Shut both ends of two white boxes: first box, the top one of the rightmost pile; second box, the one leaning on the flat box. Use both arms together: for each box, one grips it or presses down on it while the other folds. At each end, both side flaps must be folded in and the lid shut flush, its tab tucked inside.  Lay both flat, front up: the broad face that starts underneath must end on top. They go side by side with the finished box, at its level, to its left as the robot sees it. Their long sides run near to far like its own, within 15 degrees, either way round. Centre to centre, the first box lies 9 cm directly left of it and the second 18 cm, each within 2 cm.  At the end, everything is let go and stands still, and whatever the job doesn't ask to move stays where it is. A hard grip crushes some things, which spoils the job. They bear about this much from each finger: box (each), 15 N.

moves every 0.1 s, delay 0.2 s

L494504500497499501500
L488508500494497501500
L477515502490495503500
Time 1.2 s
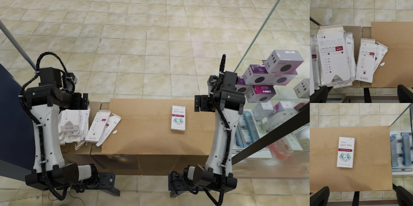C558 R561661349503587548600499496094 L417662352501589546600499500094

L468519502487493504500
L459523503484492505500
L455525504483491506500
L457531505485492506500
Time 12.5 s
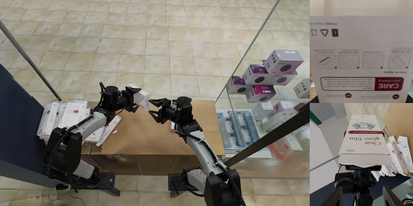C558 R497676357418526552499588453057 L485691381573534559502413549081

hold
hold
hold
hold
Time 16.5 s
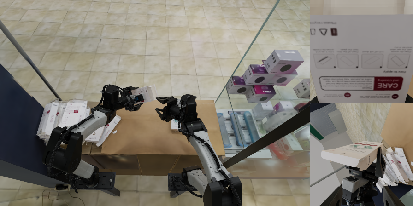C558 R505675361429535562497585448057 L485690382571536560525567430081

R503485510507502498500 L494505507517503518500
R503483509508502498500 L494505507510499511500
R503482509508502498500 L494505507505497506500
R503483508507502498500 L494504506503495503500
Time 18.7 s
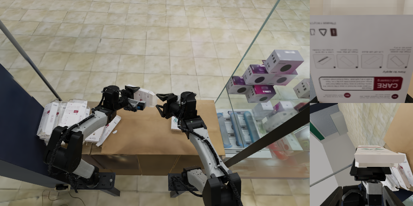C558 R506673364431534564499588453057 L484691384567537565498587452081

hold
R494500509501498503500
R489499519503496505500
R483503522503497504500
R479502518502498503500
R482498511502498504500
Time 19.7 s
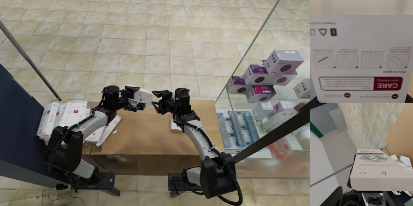C558 R500677372429533562499588453057 L484691384567537565498587451081

R504516500498500502500
R509518496496500501500
R512520493494501500500
R518518489494506497500
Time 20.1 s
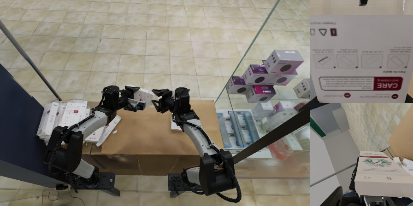C558 R501677374429530564498589455057 L484691384567537564498587451081

R522517484494511494500
R523517481496514492511
R522516481498515492511
R514518485497510494532
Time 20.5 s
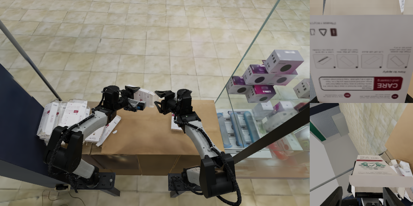C558 R505679373434533567497589454059 L484691384567537564498587451081

R504519487496503497526
R501518490495501498513
R501517490495500499500
R501516491496500499500
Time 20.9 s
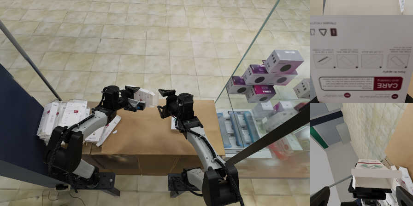C558 R508678370441534573497590456093 L484691384567537564498587451081

R501516491496500499500
R501516491496500499500
R501515491496500499500
R500511492497500499500
R500504495
R500501497
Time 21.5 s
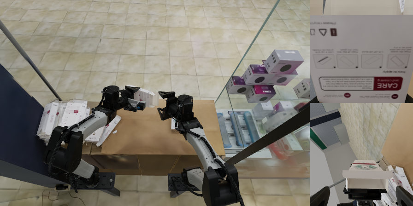C558 R508682369441537572497588453093 L484691384567537564498587451081

hold
R500502499
hold
hold
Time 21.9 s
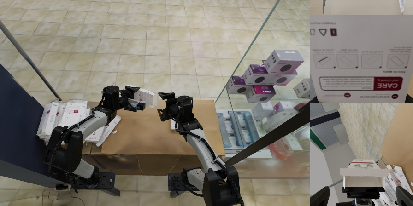C558 R508682368442537572498588453093 L484691384567537564498587451081

hold
hold
R494498504501502501500
R488496507503504501500
R482498509503503501500
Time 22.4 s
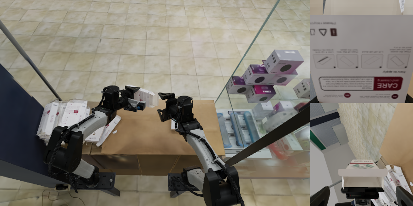C558 R508682368442538572498588452093 L484691384567537564498587451081

R481499512502503501500
R485502514501502502500
R488501514
R492495513502502502500
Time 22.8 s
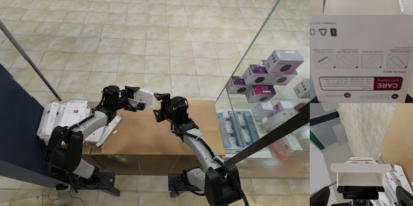C558 R502684367442539572499588452093 L484691384567537564498587451081

R494493510502501502500
R496493509502501502483
R497492509502500502483
R497493509502500502490
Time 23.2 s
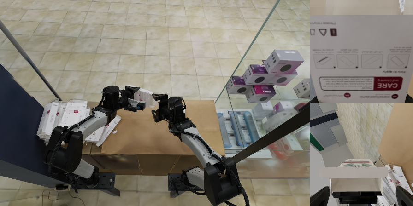C558 R501685368443539572499587451089 L484691384567538564498587451081

R497494508
R497494508
R497492507
R497488506503500502481
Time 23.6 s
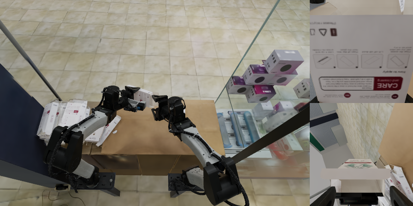C558 R501686369443540572499587451076 L484692384567538564498587451081

R498488505503500502481
R498492505503500502490
R497491506503500502500
R494493507503501501500
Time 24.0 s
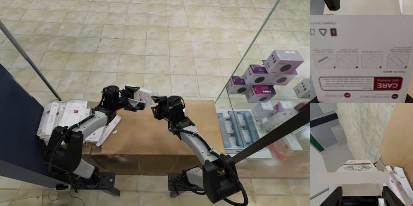C558 R500686370443539572498587451057 L484691384567537565499588452081

R491494508503501501500
R491496506
R491498504502500501500 L502501498
R493500501499498499500 L504501497
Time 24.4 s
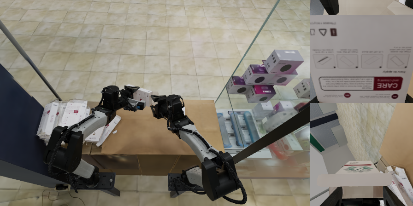C558 R499686372443539572498587451057 L483691385566537566499588452081

R494501499497497497500 L504501497
R495500497496496496500 L505500496
R497499496497495495500 L505500496
R504496490499495497500 L505500496
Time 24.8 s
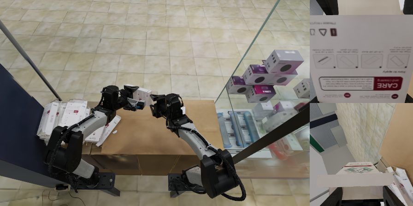C558 R498686373444541571498586449056 L482691385565537567499588452081

R511492484501495499500 L505500496
R520488479503495501500 L505500496
R530486475504496502500 L503499498
R531497483503497501500 L496498504
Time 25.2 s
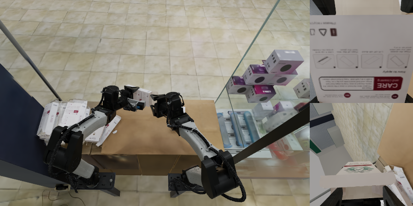C558 R500684372443542570499585448056 L484692384567538564498587451081

R527513491500497499500 L490497508502495500500
R515526498496497497500 L491497508502495500500
R507530501495497496500 L492497507502495500500
R501527499495497496500 L493497507502495500500
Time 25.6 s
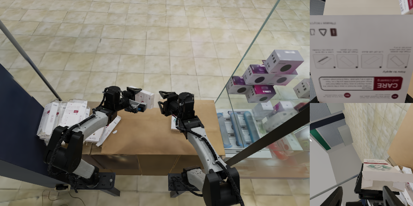C558 R511676371443533575494590456056 L486692382570538561496587450081

R501523497496497497500 L493497507502495500500
R501517495497497497500 L494497506502496500500
R502516494498498497500 L496497504501497500500
R501516494498498497500 L498497503
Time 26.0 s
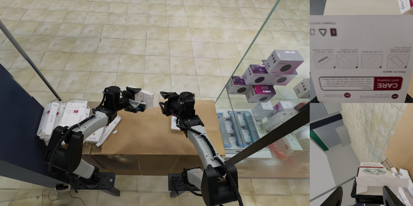C558 R511679372443535574495589454056 L485692383568538562497587450081

R501516494497498497500 L500497501
R501515495497498498500 L500497501
R501512496498498498500 L500497500
R501509497 L501497500
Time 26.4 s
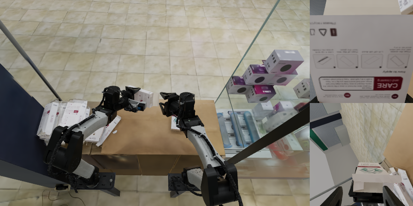C558 R511680372442536573497589454056 L484692383567538564497587451081

R500505498 L501498500
R500503499 L501498500
R500502499 L501498500
R501502499
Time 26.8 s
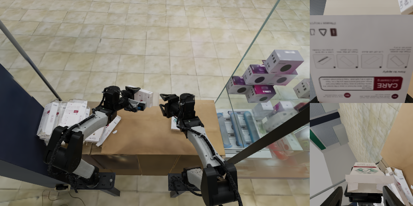C558 R511682371442537572498588453056 L484692383567538564498587451081

R501502499 L500498500
R501502499
R500502499
R500502499
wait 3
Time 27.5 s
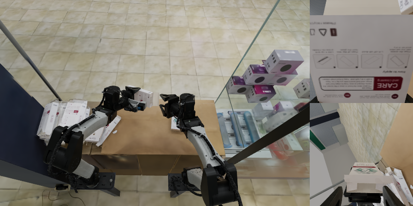C558 R511682371442538572499588452056 L484692383567538564498587451081

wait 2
R499502506
R498504512501501501500
R496505513
R493500513502502501500
R491494509503501501500
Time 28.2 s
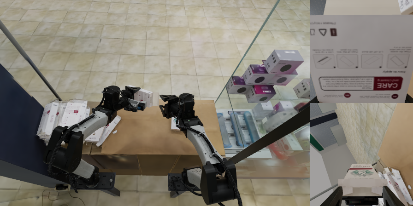C558 R511685372442540571499586450056 L484692384567538564498587451081

R490493508503502501500
R490491504503501501500
R491489502503501502500
R500487499503501503500
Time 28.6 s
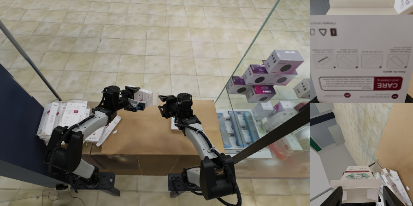C558 R508688372441542569501586448056 L484692384567538564498587451081

R507486495503500503500
R515486501504501503500
R520487507505501503500
R518492516505501502500
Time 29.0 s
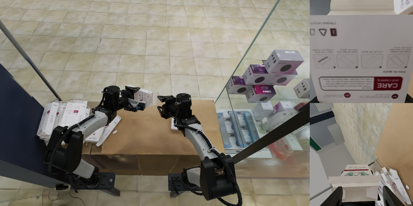C558 R509688372441542569500586448056 L484692384567538564498587451081

R513495522506500500500
R499498526506500499500
R489494528507500499500
R480486527509500500500
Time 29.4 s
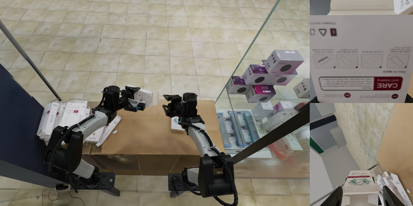C558 R516690375443542570497585447056 L484692384567538564498587451081

R475480526510501500500
R479478517509501501500
R486478509507502502500
R493476502505503502500
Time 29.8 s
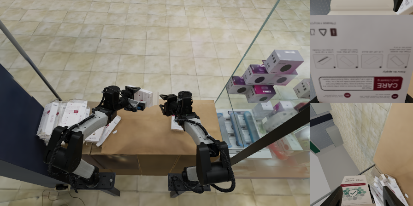C558 R510695379441544568501584446056 L484692384567538564498587451081

R495475496505503502500
R495471490505503502500
R495469484505503502500
R492472482504502502500 L501504500
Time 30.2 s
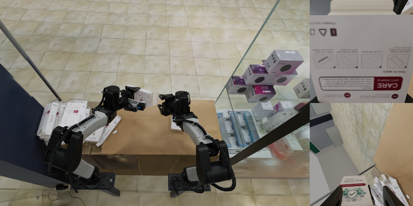C558 R509694379443544569500584446056 L484691384567537564498587451081

R488477483503501502500 L500506499
R484482487502500500500 L500506499
R482486489500499498500 L501506499
R482488495499500497500 L501506499
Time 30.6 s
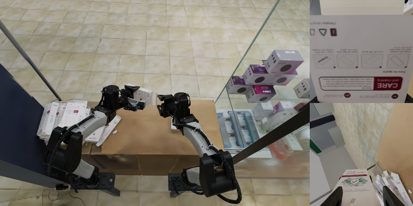C558 R507689374443543570500585448056 L484690384567536565499588452081

R483483501500501497500 L500506499
R485478506503501499500 L501506499
R485478508504500502500 L501506499
R487480507504499503500 L501506499
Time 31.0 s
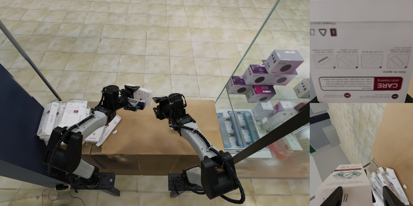C558 R502690371444548567505583445056 L483690384567536565499588452081

R487481505503498503500 L501505499
R493478497503496504500 L503504497499502499500
R499475489503495506500 L505503496499504499500
R499472487505487511510 L507501494500510496500
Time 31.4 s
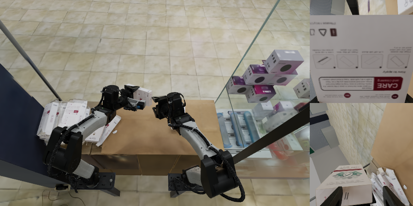C558 R501690371445549567506583444056 L483690384566537566499588452081

R498469485506480516510 L509500492500515493500
R501476489506478516516 L506500495501517492500
R500481490506477515511 L502497498502516491500
R498482491508477515516 L498493501503515491500
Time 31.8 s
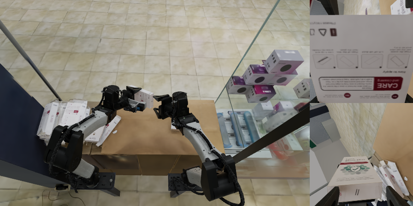C558 R503686369435544562503583445068 L486691382574536558497587450081

R497486492507477514511 L499490502505515491500
R495488493507477514512 L500487502506515491500
R494487494508478513507 L500485503506515491500
R492486495510478513500 L498486503506515491500
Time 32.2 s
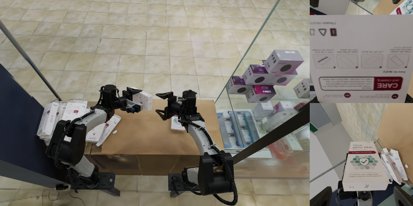C558 R505684367420532550500584446088 L486694381584531545497585448081

R492485497511478513500 L497487504506514491500
R491489503511478513500 L496490504505512492500
R491492509510479513500 L496492505504510493500
R488491509507487509500 L496493506503507495500
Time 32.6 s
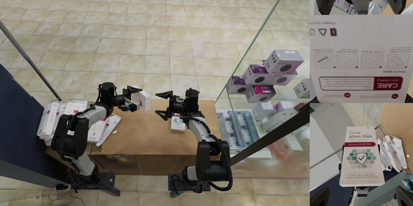C558 R504685367409521535499586448093 L487692381592523533497586449081

R485487507504496504500 L494494508502504496500
R488481504505499502500 L494495507502501498500
R490483504504500501500 L494496507
R494484505504501501500 L494496507
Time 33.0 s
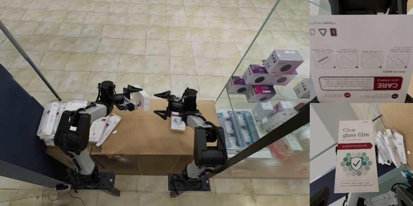C558 R502688369404514525498586448093 L487692381595518525497587450081

R496485505504501501500 L494496507
R496485505504501501500 L494496507
R496486505504501500500 L494496507
R497487504504501500500 L494497506
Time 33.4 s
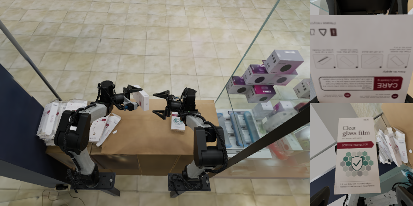C558 R501687369404513525498586448093 L487692381595517525497587451081

R498488504504501500500 L496499504
R499491502 L498501502
R500494501
R500496500
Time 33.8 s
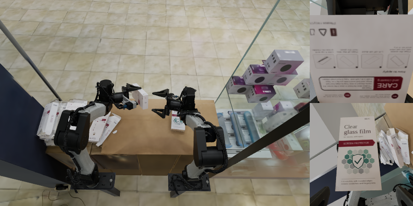C558 R500685370404513526498587450093 L486691383595517526498588452081

hold
hold
hold
hold
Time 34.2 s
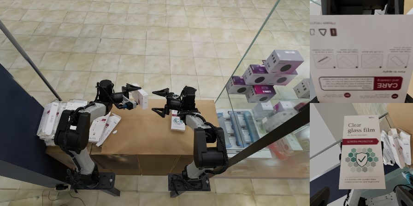C558 R500684370404512526498587451093 L486691383595517526498588452081

R490499503502500500500
R481497507503501499500
R475499508503501499500
R476503509
R481509508498501500500
R482512508496501500500 L502500499
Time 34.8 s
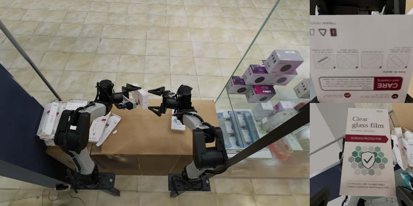C558 R494681370404512526499590456093 L485691383595517526498587452081

R486513506496500500500 L503500498
R489514504496499500500 L505500497
R493514504496499499500 L505500498
R496515504496500499500 L505500498
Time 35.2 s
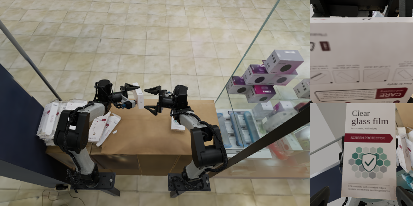C558 R490681371404511526498590456093 L484691384595516528499588452081

R497515504496500499500 L504500498
R497515504495500499500 L503500499
R497515504496500499500 L501501499
R497513503496500499500
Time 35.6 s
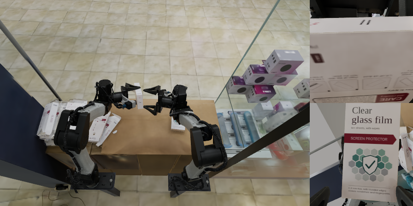C558 R489681371404511525498590456093 L485691383595516527498588452081

R499508501 L498500501
R501503501 L497500502
R502501501 L497500502
R502501501 L496500502
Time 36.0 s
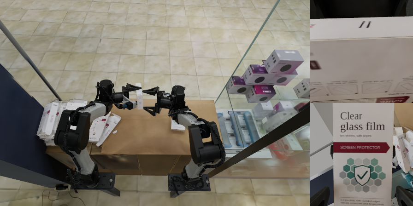C558 R488684372404512524499588453093 L486691383595516526498588452081

L497500502
L498500501
hold
R500500500
R499499500
R497498501
R496498501
R495497500
R493497499
R491497498
R491497497
